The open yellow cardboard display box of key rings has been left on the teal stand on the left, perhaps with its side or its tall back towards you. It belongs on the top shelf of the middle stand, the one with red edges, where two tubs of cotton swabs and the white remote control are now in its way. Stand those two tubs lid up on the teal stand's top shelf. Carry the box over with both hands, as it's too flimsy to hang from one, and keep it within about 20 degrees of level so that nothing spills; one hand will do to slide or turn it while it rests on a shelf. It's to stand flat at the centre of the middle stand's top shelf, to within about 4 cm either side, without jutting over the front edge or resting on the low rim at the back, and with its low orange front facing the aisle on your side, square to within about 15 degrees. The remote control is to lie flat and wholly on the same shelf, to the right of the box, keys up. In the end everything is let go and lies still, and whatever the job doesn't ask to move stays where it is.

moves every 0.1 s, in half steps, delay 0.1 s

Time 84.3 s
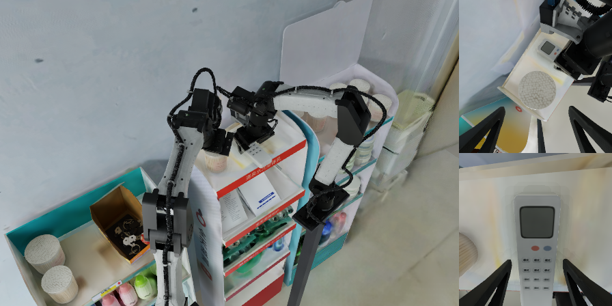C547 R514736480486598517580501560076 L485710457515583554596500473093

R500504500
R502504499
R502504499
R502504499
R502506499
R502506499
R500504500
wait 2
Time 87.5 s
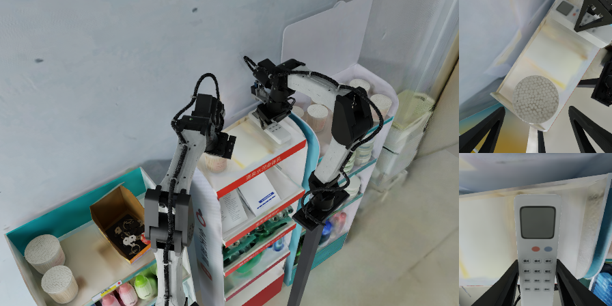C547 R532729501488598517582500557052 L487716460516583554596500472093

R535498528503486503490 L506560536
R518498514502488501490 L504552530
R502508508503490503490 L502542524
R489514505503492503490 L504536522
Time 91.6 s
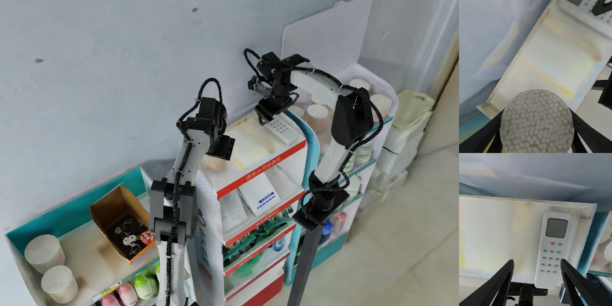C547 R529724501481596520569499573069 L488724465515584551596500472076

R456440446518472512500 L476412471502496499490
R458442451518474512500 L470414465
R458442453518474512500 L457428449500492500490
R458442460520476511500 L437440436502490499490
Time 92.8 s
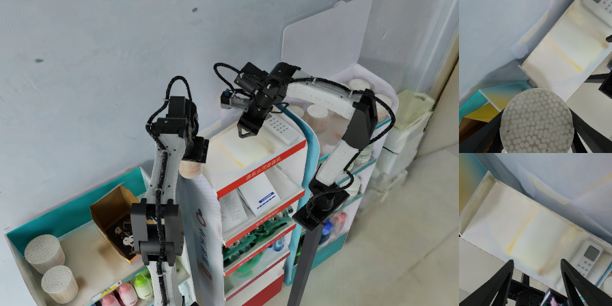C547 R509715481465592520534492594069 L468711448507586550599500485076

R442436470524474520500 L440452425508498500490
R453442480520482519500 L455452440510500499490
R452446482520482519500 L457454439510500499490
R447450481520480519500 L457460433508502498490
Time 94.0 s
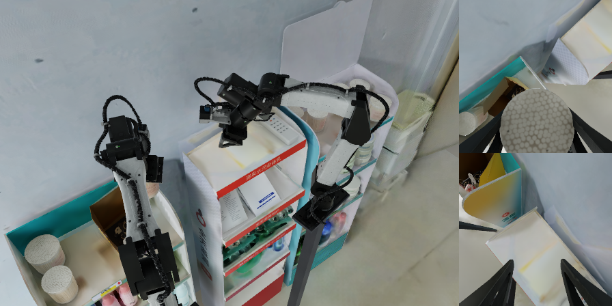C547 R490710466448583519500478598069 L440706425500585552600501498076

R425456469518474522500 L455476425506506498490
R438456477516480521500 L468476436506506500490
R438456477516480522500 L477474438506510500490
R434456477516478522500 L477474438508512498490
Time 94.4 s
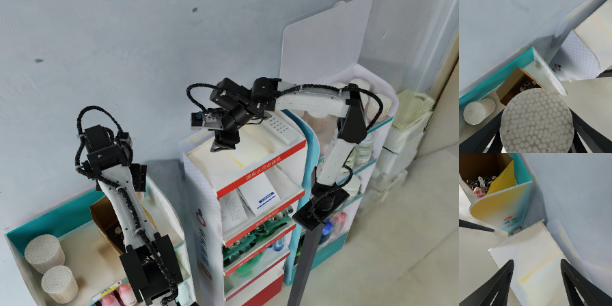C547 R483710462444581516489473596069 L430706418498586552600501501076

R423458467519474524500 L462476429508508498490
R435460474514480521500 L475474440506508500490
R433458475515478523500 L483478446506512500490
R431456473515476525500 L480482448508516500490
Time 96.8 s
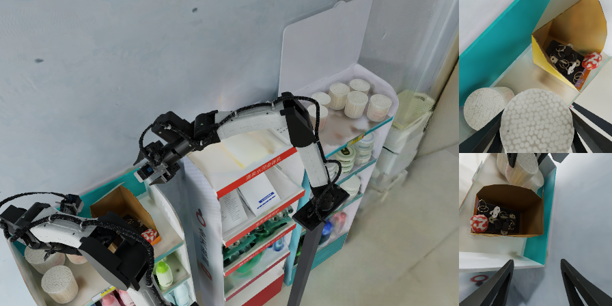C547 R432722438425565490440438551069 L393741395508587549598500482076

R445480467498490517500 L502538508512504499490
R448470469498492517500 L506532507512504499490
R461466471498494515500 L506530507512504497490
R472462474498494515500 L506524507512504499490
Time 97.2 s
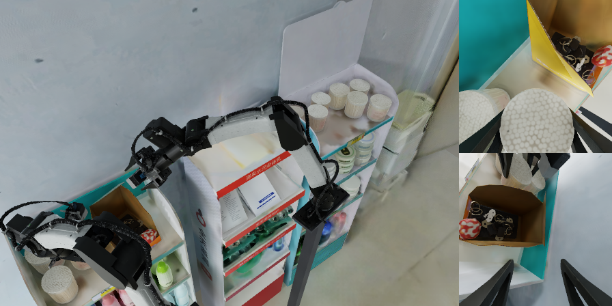C547 R427725436424565489439437548069 L393749395508587549598501482076

R477458477498496515500 L506522507512504499490
R477460477498496515500 L508512506512504497490
R480460479497496513500 L507506504512504497490
R480460479497496513500 L507504504512504497490
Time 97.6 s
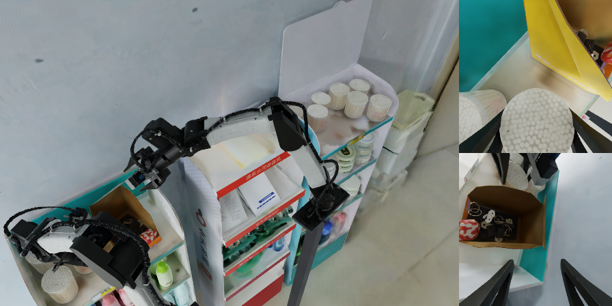C547 R426725436424564488439437548069 L393755395507587549598502482076

R480460479497496513500 L511506503509502495490
R480460479497496513500 L511502503509502494490
R480460479497496513500 L511500503509502494490
R482466480497496511500 L511502503509502494490
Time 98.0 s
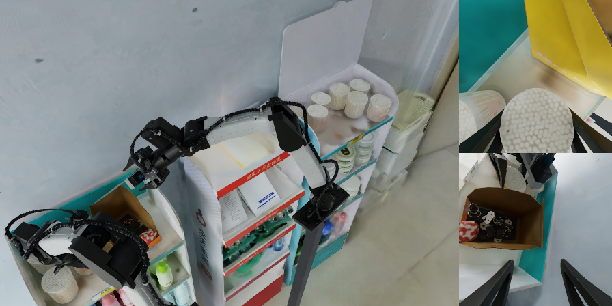C547 R426724435423563488440436548069 L393757395507586550598503482076

R488482487496496507500 L513508503509502494490
R494496493 L513508503509504494490
R496504499 L513508503507504494490
R496504501 L513508503505504495490
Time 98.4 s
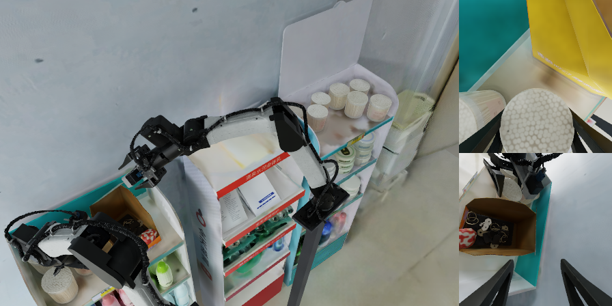C547 R424720433421560486442434547069 L393757394507586551598503483076

R496504501 L513508503505504495490
R496502501 L513508503505504495490
L513508503505504495490
L513506503505504495490
L513508503505504495490
L513508503505504495490
L513508503505504495490
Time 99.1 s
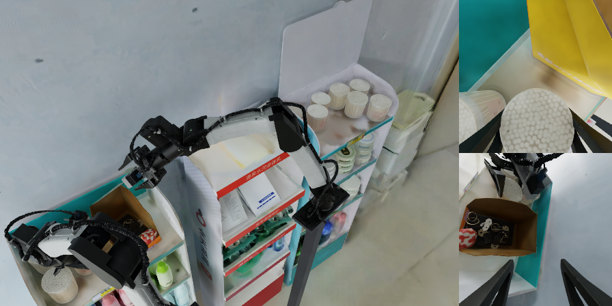C547 R424720433421560486441434547069 L392757394507586551598503483076

L513508503505504495490
L513508503505504495490
L513506503505504495490
L513508503505504495490
L513508503505504495490
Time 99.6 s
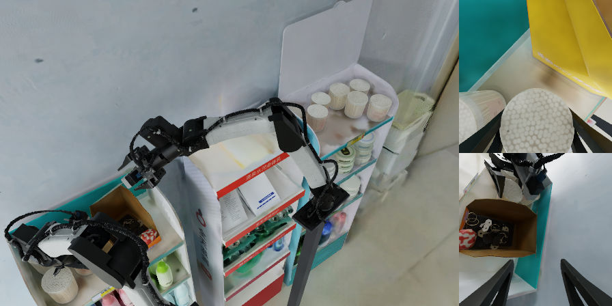C547 R424720433421559485442434547069 L392757395507586551598503483076

L513508503505504495490
L507504502503502497514
L500500500500500500514
L500500500500500500511
L506498498
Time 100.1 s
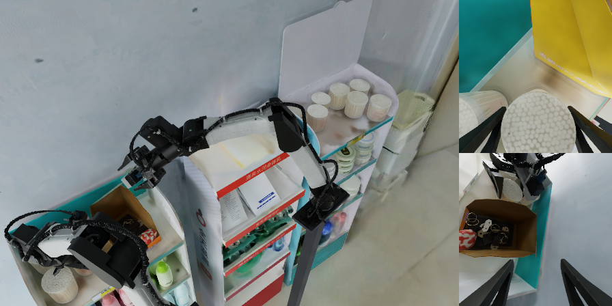C547 R424720433421559485442434547069 L391757395505585552598505483088

L508476490
L509454481
L508428475
L505404472
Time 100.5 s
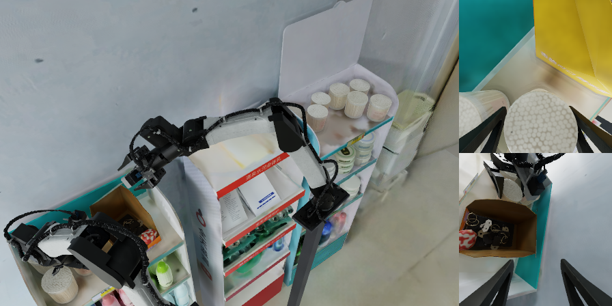C547 R424720433421559485442434548069 L391756395505586551598505483089

L514392467503496497500
L527388468508492498500
L547410475514480496500
L558432486521470494500
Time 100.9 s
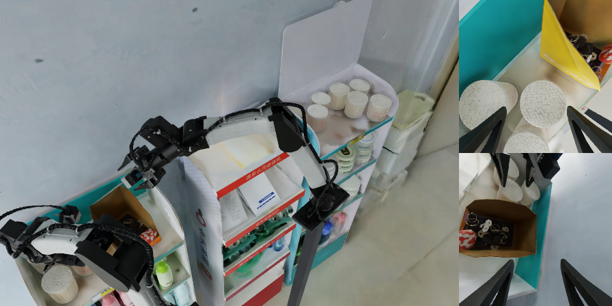C547 R424720433421559485442434548069 L389745391501585552599507487089

L569458496526462491500
L563472504531458492500
L551472511534454495500
L542466516537454498500
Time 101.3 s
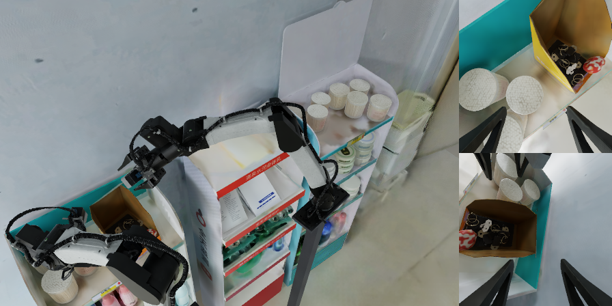C547 R424720433421559485442434548069 L399742388493582557600505505089

L540464518539454500500
L536464519539454500500
L536466519537452500500
L533466516535452501500
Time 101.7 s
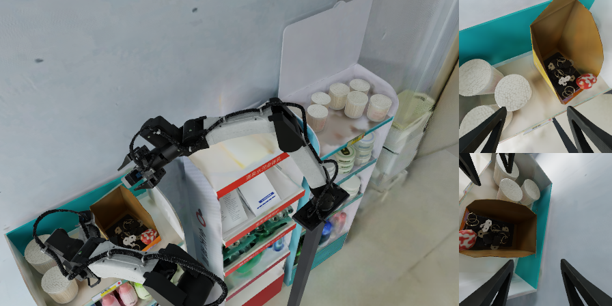C547 R424720433421559485442434548069 L407741389479573565596503528089

L528468511534448501500
L524472506534446501500
L520476505534444501500
L516478504534442501500
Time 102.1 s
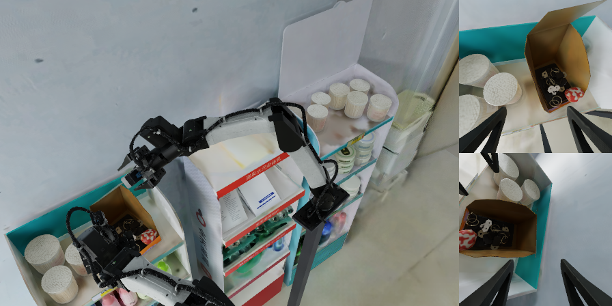C547 R424720433421559485442434548069 L416740391465563569589498546089

L501484510532444502500
L486490516530444502500
L462496521524454504500
L447498525518466505500
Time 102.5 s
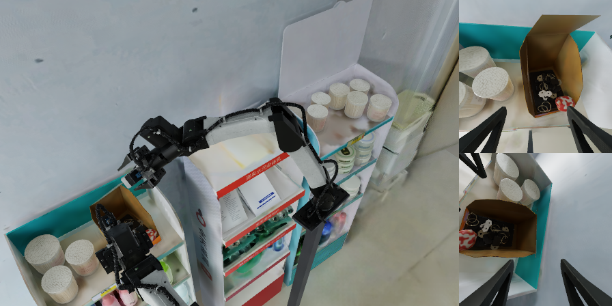C547 R424720433421559485442434548069 L421742395454556568579492561089

L448488516516476506500
L463474510515484508500
L476464504515488510500
L482464503513492511500
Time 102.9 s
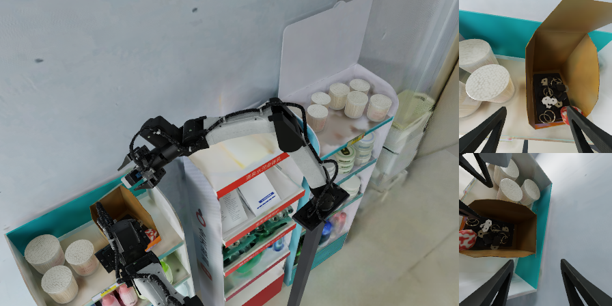C547 R424720433421559485442434548069 L417745397448557564573490568089

L485470500510494508500
L487472499510494508500
L489474499510494506500
L489474499510494508500
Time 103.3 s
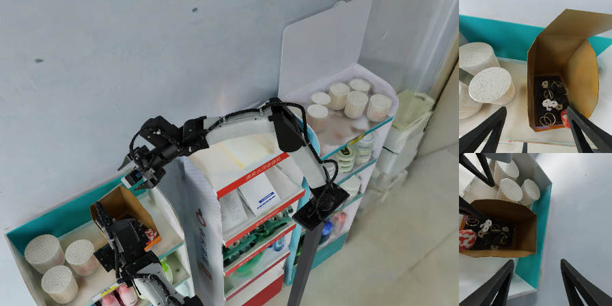C547 R424720433421559485442434548069 L416744398447555564572490568089

L489474499508494508500
L489474499508496508500
L489476499508496506500
L492476500508496506500
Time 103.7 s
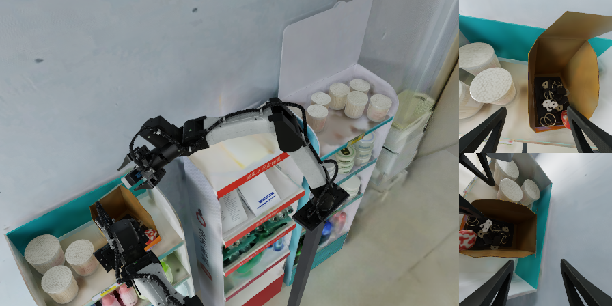C547 R424720433421559485442434548069 L416744398446555564572490569089

L492476500508496506500
L492476500508496506500
L492476500508496506500
L492476500508496506500
L492476500508496506500
L492482500507498504500
L494488500
L496494499
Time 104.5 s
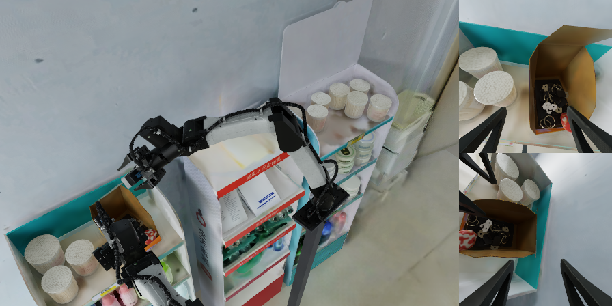C547 R424720433421559485442434548069 L416742398445552565571489569089

L498494501
L498494501
L498494501
L498494501
L498496501
R485512498500502500470 L498494501502500501460
R468524496502502499470 L501496502502500501460
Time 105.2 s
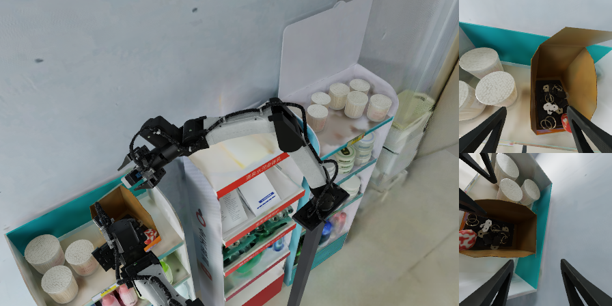C547 R424720433421559485442434548062 L415742397444552565571489570080

R451536495502502499485 L486506510501502502470
R447542496 L474516519500502500491
R464530495 L474516518500504500495
R472518495 L478522525
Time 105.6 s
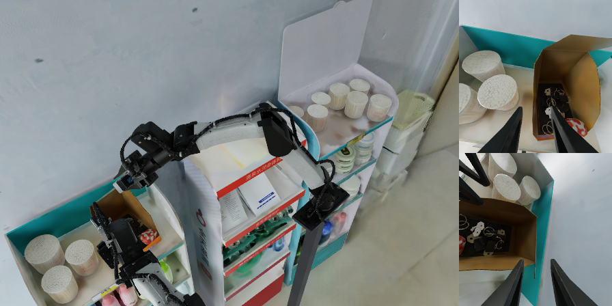C547 R417726432422560485441435548040 L412743398443552564569489571042

R476508494 L484508531503508503500
R474506495 L485506535504508505500
R480514495 L488504530504508505500
R488516495 L489498528504508505500
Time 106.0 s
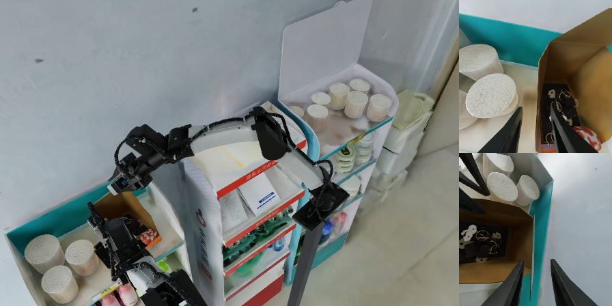C547 R413727432421559485442434548040 L409747401443553563569489572041

R495510495 L488498526504508505500
R497504497 L490500525501508504500
R497502497 L490500525501508504500
R497502497 L488498526501508504500
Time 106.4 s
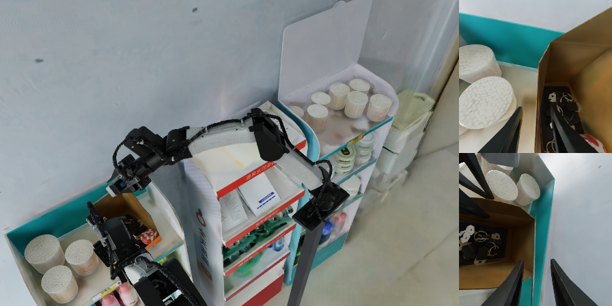C547 R412729432421559485442434548040 L408749403443553563569488572041

R499502496 L490494525501508504500
R499504496 L492488523504508505500
R499506496 L493482521504508505500
R499506496 L495482518504508505500
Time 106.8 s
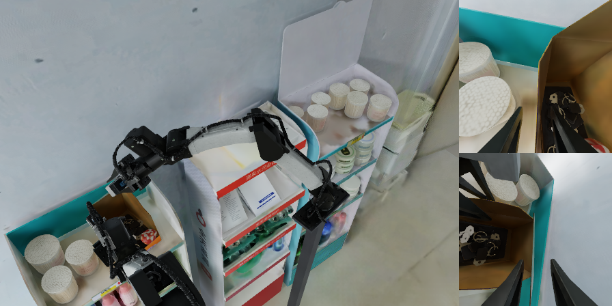C547 R412728432421559485442434548040 L407751404443553563569488572041

R499506496 L496486516501508504500
R499506496 L496486516501508504500
R499506496 L496488516501508504500
R499506496 L496488516501506504500
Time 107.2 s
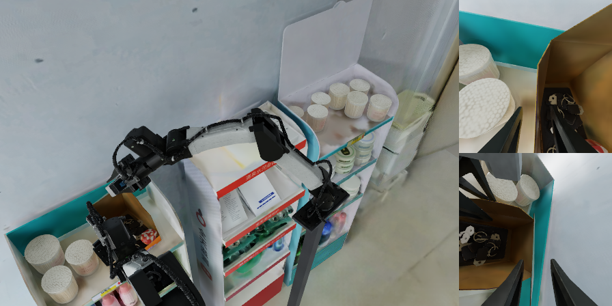C547 R412728432421559485442434548040 L407750404443552563569488571041

R500506500 L496488516501506504500
R501506502 L495488514501506504500
R501504504 L495490514501506504500
L495490514499506502500
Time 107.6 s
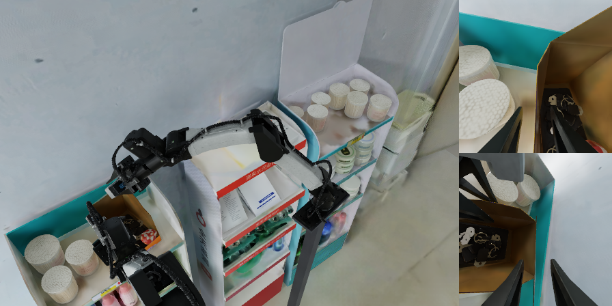C547 R412729431421559486442434548040 L407750404443552564569488571041

L495490514499506502500
L497492513499506502500
L497494513499506502500
L497494511499506502500
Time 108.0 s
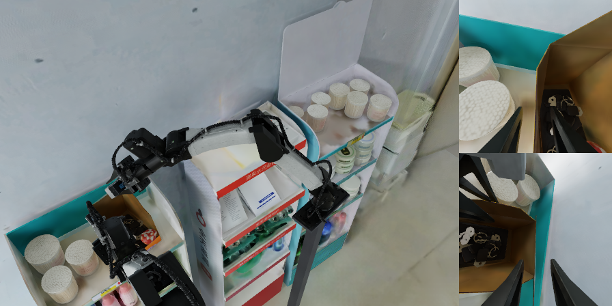C547 R412729431421559486442434548040 L406749405443551564569488571041

L497494511499506502500
L497494511499506502500
L497494511499506502500
L497494511499506502500
L499492511499506502500
L498492509
L499496504
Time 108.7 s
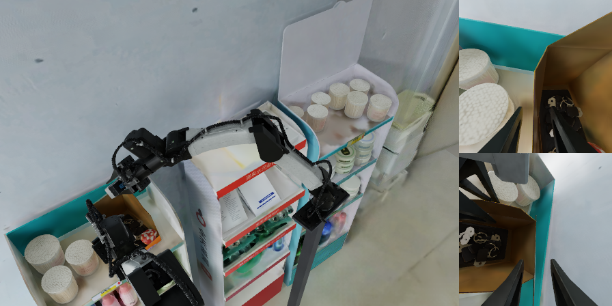C547 R412729431421559486442434548040 L406749406443551565570489570041

hold
hold
hold
R501502502500500500460 L502502501499502498460
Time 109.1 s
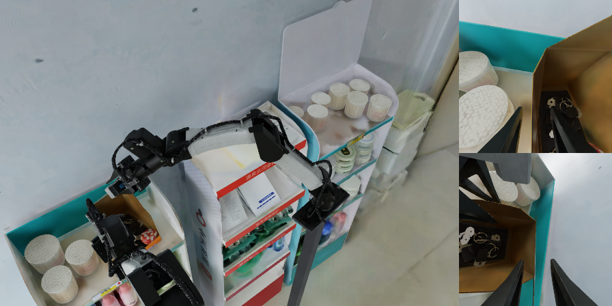C547 R412729431421559486442434548040 L406748406444551565571489570041

R501502502500500500460 L502502501499500498460
R500502500500500500483 L502504499499500498482
L499504496498498499485
L499504496498498501485
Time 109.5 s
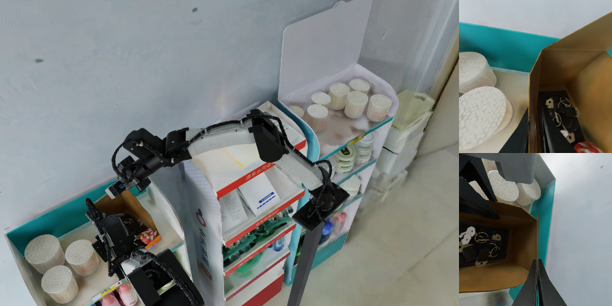C547 R412729431421560486442434548002 L406748406445551566572489569016

L499504496498498501485
L499504496
L499504496
L499504496
L499504496
R504476499 L503482495
R507452496 L509458494
R513428494 L514434492
R519406493 L516414491
R526392491 L520402490
R536390488 L528398490503496503490
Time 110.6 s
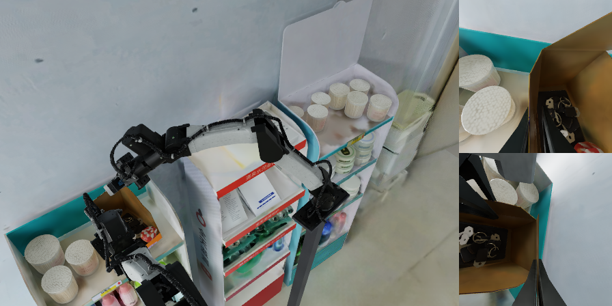C547 R412723430421560485441435548002 L408742405445553564571489570016

R548388485502498501498 L540396487
R557380482 L548390485507498502490
R565368478505498505498 L554380483509500504490
R570362475506498507498 L557376482512500505490
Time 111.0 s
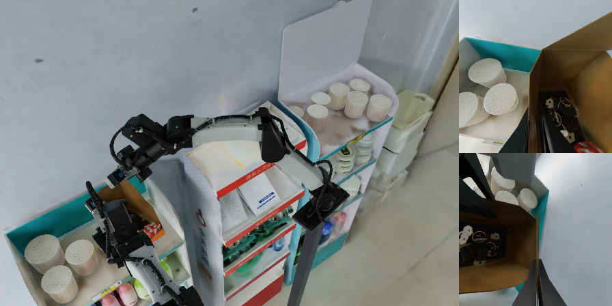C547 R416713427423561483439437549002 L412731401444556560569491572016

R577362477506500507498 L562376485512502505490
R584366479506500507498 L569380485512502505490
R595374491504502505498 L579386499512504505490
R603380499504504505498 L587392507511506503490
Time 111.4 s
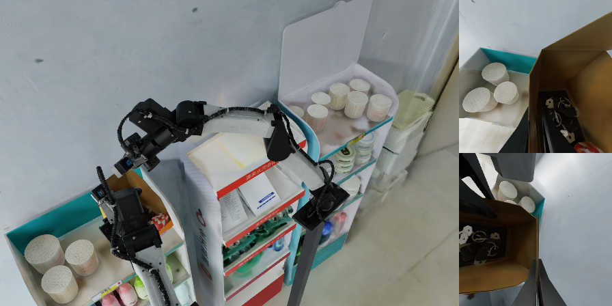C547 R425699424423561483439437548002 L421716399442555560568491573016

R604400515502506506498 L585410524511508503490
R599422527502506506498 L580430536509508502490
R583446531500506506498 L567450540509506502490
R573460540500504506498 L560462546509504502490
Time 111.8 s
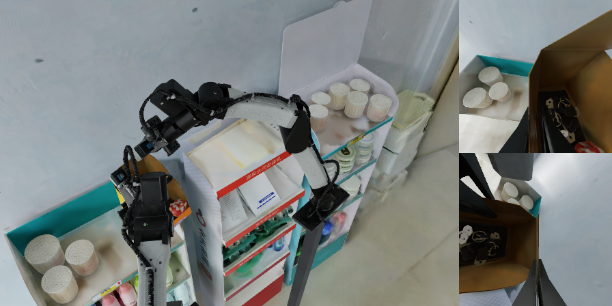C547 R439687428422562488441436549002 L435705403445553564571490570016

R570466545500502508498 L558468553509506502490
R566466546501502510498 L555468556509504504490
R567464548501500512498 L554466560509504504490
R567460548502500514498 L554466560510504506490
